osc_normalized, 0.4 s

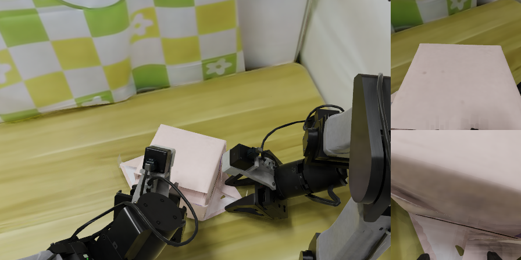R 205 -155 14, 26 78 -57, 95 -32 -1, 46. L 208 -42 90, 76 -45 -47, -50 -86 1, 24. Camera -125 0 726, 55 -15 -82, -26 -97 0

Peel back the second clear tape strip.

[-0.041, -0.096, -0.011, -0.130, 0.053, -0.192, 0.18, 0.008, 0.006, -0.039, -0.030, -0.043, 0.009, 0.47]
